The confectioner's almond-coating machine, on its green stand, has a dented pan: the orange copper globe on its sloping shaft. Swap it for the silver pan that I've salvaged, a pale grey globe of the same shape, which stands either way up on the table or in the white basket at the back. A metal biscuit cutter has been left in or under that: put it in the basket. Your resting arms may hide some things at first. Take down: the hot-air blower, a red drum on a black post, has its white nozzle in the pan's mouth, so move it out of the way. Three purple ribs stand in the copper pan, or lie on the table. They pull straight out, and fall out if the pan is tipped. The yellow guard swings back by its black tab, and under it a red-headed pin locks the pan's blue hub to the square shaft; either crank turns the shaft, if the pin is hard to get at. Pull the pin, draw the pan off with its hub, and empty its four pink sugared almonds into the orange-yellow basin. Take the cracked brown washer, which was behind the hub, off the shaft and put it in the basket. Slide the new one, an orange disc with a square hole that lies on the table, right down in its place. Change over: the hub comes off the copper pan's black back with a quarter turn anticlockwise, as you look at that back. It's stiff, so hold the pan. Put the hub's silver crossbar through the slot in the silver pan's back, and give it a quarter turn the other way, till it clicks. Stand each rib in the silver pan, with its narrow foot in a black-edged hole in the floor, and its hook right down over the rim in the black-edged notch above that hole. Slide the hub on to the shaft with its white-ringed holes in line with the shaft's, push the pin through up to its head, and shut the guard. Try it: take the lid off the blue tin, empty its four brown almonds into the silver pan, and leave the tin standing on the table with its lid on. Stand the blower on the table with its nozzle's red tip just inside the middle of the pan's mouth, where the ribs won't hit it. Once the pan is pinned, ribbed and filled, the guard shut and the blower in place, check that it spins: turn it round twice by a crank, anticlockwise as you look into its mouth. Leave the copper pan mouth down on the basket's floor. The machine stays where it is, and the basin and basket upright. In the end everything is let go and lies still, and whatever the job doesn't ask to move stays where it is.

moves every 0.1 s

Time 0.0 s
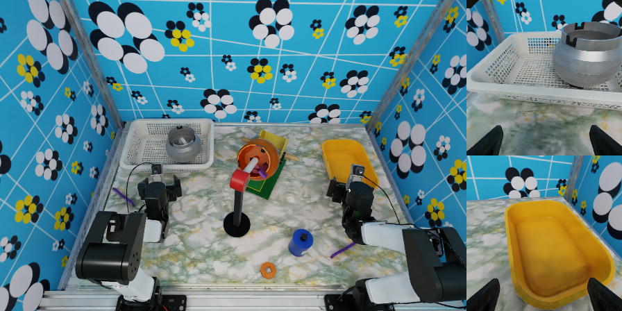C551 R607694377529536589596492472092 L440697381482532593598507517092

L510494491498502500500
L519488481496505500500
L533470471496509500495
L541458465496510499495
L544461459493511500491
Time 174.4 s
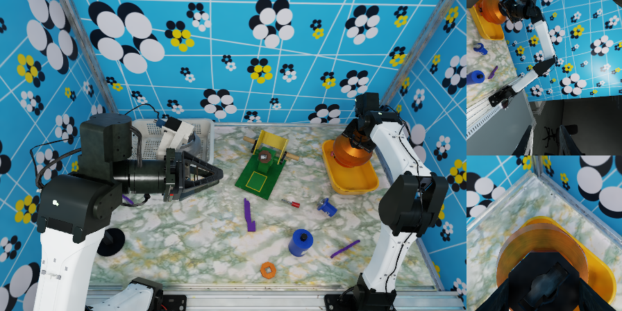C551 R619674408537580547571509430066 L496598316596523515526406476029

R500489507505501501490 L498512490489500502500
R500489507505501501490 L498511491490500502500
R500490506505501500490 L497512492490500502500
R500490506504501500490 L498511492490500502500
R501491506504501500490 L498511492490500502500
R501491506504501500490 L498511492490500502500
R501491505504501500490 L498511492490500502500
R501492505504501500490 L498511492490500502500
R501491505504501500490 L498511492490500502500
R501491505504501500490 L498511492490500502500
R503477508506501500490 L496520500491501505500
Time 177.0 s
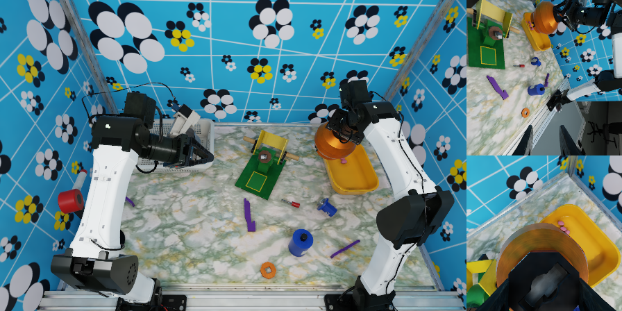C551 R594654400524578557583514446066 L488628349584552517554428457029

R473484480504493500490 L486525516502504511500
R468487476504492501490 L484528522503504512500
R474485480504493501490 L487525517500504510500
R473483481505493501490 L486527517501504511500
R473483480505493501490 L485526519502505512500
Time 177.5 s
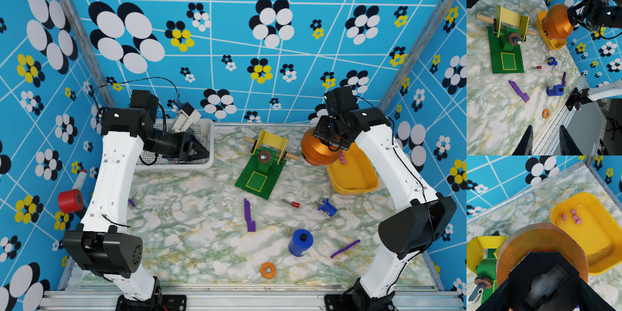C551 R581654394517579558589513457066 L484636359578560518560439448029

R469487476504492500490 L483528524504505513500
R476487481505494500490 L486524518501504510500
R476488481504495500490 L486525518501504510500
R478490480503495500490 L485525519502504511500
R474491477502494500490 L483527524503504512500
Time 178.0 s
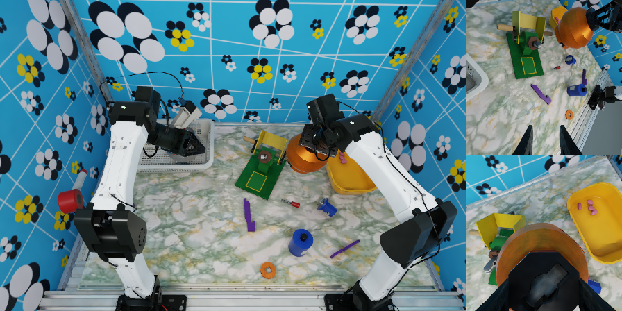C551 R567655387510580559594512468066 L480645371571567521563452440029

R480491479502495500490 L485525518501503510500
R477492479502494500490 L484526519501504511500
R477495479501494499490 L484526520501504511500
R473498478500493499490 L482528524502505512500
R478497481501494499490 L484526517500504510500
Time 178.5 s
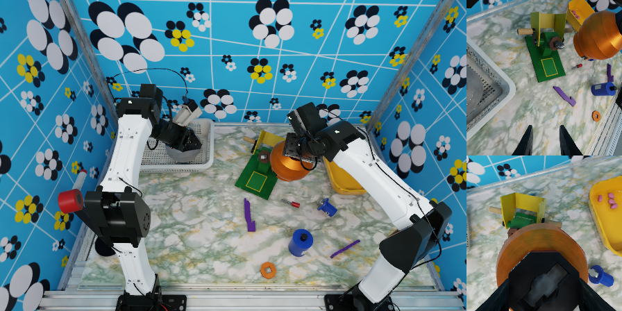C551 R552656380502581559598512481066 L475654383563574524565466432029

R477497483500494499490 L484527517500504511500
R476497485500493499490 L483527518501504511500
R470496485500492500490 L482529523502504512500
R473495488501493500490 L484527518500503510500
R470499492500492499490 L483528519500503511500
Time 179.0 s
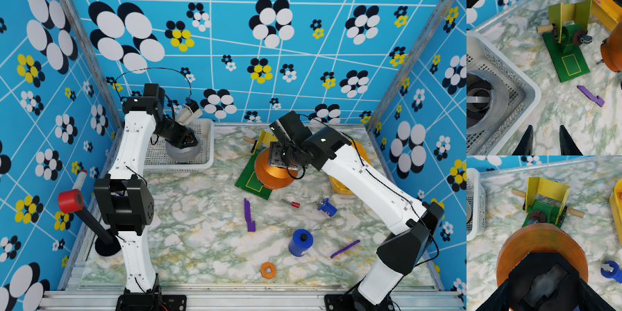C551 R540656373495581558599511494066 L471662393555579527565480427029

R468503495500492498490 L482529520501504511500
R462506495499490498490 L481531525502505512500
R470504495499492498490 L483528517500504510500
R471505497499491498490 L483529518500504511500
R470505498500490497490 L482530518500504512500
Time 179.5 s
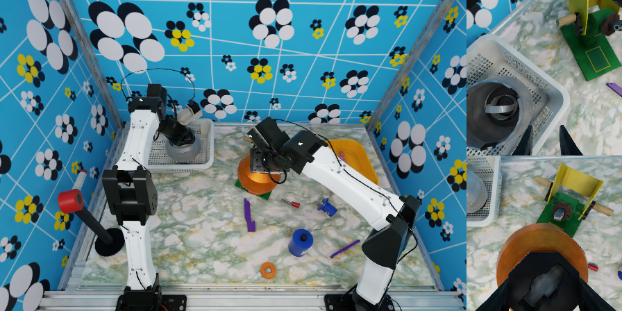C551 R527660371490583555599509504066 L467670404548582531563493422029

R464507499500489497490 L481531524502504513500
R470506498499490497490 L483529516499503510500
R469509499499490497490 L487523505496501507500
R470510500499490497490 L490514496495500504500
R465512501499488496490 L493508492495500502500
